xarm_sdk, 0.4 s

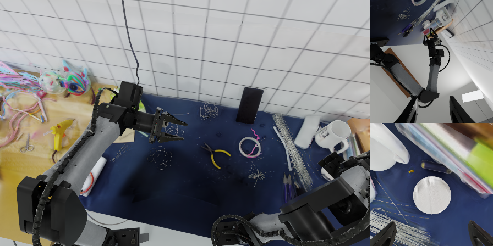R 158 -586 84, 22 -42 -88, -88 -47 0, 92. L 287 -43 256, -22 -95 -23, 75 -31 58, 42. Camera 24 -33 819, 46 -4 -89, -8 -100 0
right.set_servo_cartesian([158.4, -586.0, 84.1, -179.8, -28.2, -62.2])
right.set_gripper_position(839)
left.set_servo_cartesian([286.6, -43.5, 256.4, 111.6, 51.7, 4.2])
left.set_gripper_position(384)

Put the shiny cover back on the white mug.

right.set_servo_cartesian([164.8, -599.0, 59.1, -179.6, -28.0, -62.4])
right.set_gripper_position(842)
left.set_servo_cartesian([286.5, -43.2, 256.6, 111.5, 51.7, 4.1])
left.set_gripper_position(379)
